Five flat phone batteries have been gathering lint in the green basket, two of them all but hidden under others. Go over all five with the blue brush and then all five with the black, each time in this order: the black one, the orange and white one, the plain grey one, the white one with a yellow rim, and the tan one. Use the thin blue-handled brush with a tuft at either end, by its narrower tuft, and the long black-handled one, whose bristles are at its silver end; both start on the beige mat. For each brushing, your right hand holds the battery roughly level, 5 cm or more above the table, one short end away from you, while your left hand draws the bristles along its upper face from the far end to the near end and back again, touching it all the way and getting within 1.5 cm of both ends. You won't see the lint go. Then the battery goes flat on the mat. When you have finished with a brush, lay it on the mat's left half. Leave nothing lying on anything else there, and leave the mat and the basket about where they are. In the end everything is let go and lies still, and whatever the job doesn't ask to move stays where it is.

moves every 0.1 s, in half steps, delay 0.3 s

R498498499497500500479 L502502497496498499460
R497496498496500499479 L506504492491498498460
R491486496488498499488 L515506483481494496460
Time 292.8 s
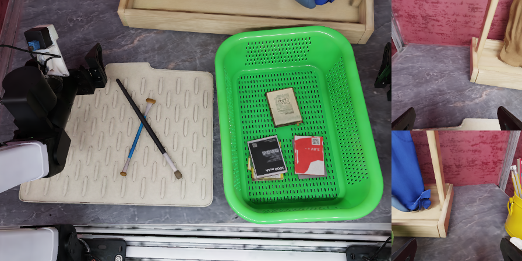C569 R595642340509511599599504491096 L433644350504526596600492498096

R486476492484496498500 L523504475472492491473
R468476486474494498500 L533508465458486489483
R453488480465494497500 L534516458446482485500
R434514464451494496500 L536532444432476485500
R428534452439496495500 L534546430422472485500
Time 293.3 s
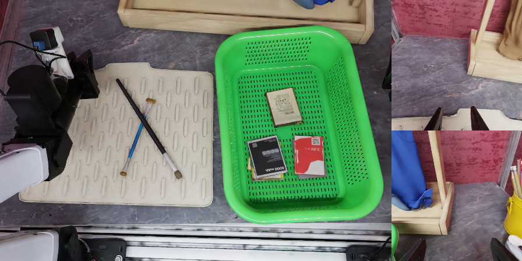C569 R594640338508515599600504491075 L436646347504533594600491499034

R418544440430496493500 L536556417413470486500
R412546428424500492500 L533556408409468485500
R404548415420500491500 L532558402406468486500
R401548405417502488500 L533560395402468488500
R405546400416506486500 L536558390402468488500
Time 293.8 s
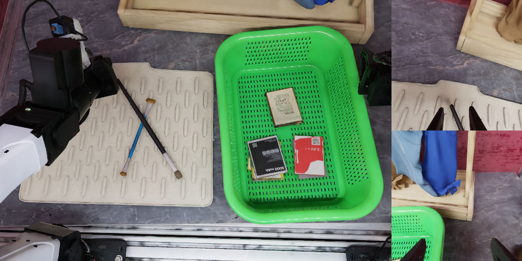C569 R575634332497537593600501503075 L448646340502565576597482513031

R407546397417506484500 L541548386403470486500
R411538395420508484500 L544540386405470485500
R413530396423506483500 L547534386406470483500
R421522405432506485500 L544526393415474484500
R429520411437504488500 L541518401422478488500
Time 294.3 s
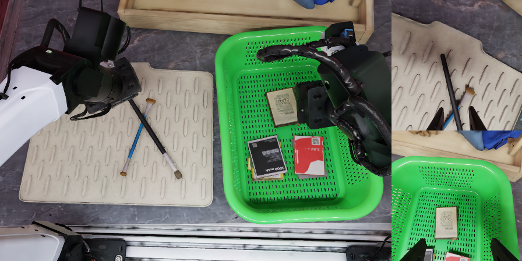C569 R546638317490575565599500515075 L458654328502594533592485537031

R457516426450506490500 L530508415437482491500
R477512443462506492500 L521500431452486494500
R498506462476506492500 L509494447467490498500
R505502474485504494500 L502492460476494499500
R507500483491504496500 L501492468482496501500
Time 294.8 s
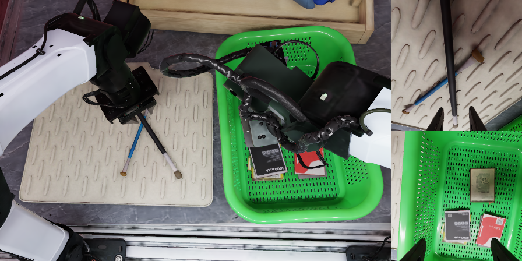C569 R527641304494594534599500517075 L466659316509599493585496552031

R505498489494502495500 L499494474484498501500
R503498492 L498494476486498502500
R502498494 L498494476488500503500
R501500496 L497496478488500503500
R502500497 L496496482490500503500
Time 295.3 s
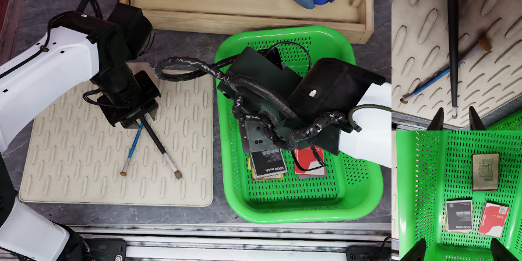C569 R527641301496596527599500515075 L468659313512598487583497555031

L497498488493500502500
L498500493
hold
hold
hold
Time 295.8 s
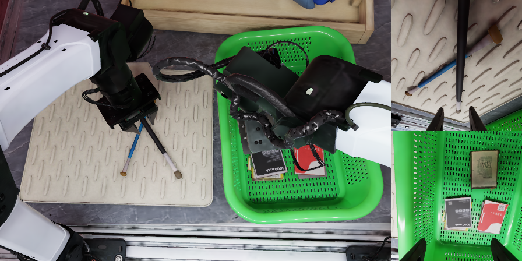C569 R527641300498597526599498514075 L467658311511598482583501555031

hold
L506510499
L510522497
L518546493500502500500
L520568490500504500500
L515570493
L509562502
L506542509507498498500
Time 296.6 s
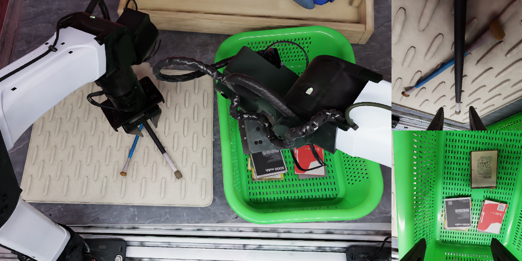C569 R527641300498597525599498514075 L469661309510598481584502554031

L504534508507498498500
L502526507505498496500
L500522503
L500518500
L498514499
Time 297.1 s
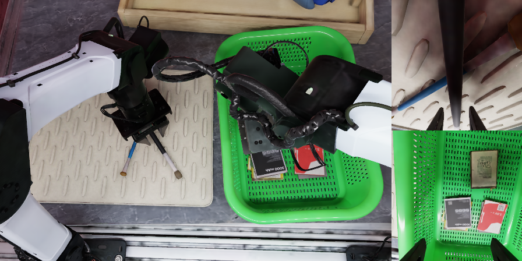C569 R527641300498597525599498514075 L471670309509598480585503553031

L498512499
L497510498
L497510498
L497508498
L497508498
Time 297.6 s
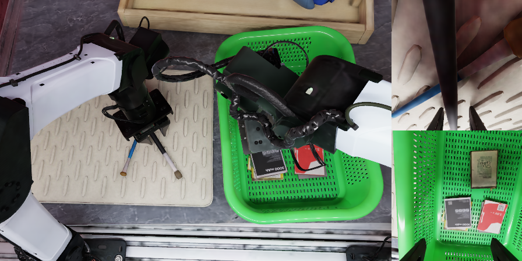C569 R527641300498597525599498514075 L471671309510598481584501554031

L498508496
L498504496500500500469
L498500496500500500469
L494500495499500502488
L494500495498500503491
L494488495499500504491
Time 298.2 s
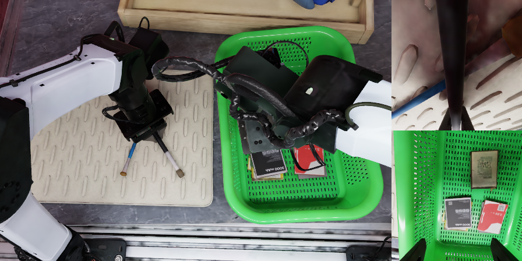C569 R527641300498597526599498514075 L471671309511598482584500554011

L494478495499500504491
L491446496
L491414496499502502491
L483400500502508501491
L473398500504512501491
L442426492502528501491
L413454490500540503491
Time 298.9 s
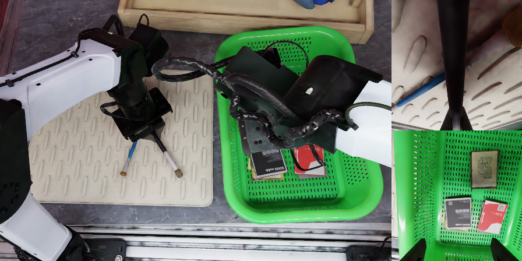C569 R527641300498597526599498514075 L471667309511597480584502554010

L378480490500558503491
L358494490502572504491
L352510485502580504491
L358520487503584502491
L393530493504572501491
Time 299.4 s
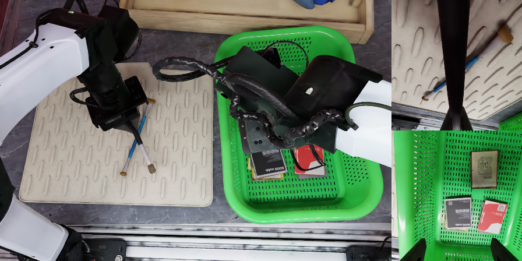C569 R527641300498597526599498514075 L459659310509597479592500540010

L423538500509560502491
L458536509512542501491
L476534512509528502491
L485524517509516502491
L487522515506510502491
